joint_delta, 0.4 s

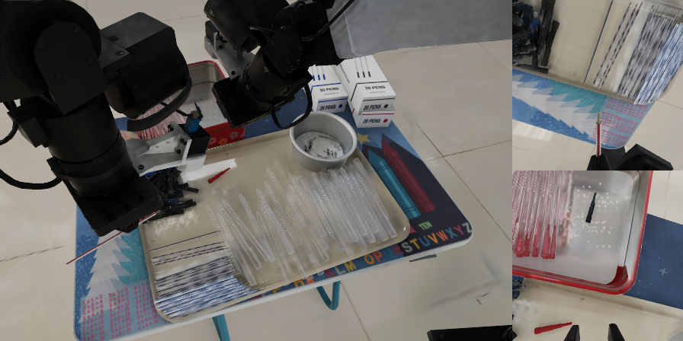R joints 47 113 84 -30 9 13, 357 29 106, 47 27 -84, 51 -86 1, 22. L joints -43 76 57 -71 0 11, 152 163 123, 1 -1 -100, -82 -57 0, 2. Camera -72 42 491, 63 -7 -78, -7 -100 4

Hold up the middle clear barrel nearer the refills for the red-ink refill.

R611408357561622660501 L504400453435498413498
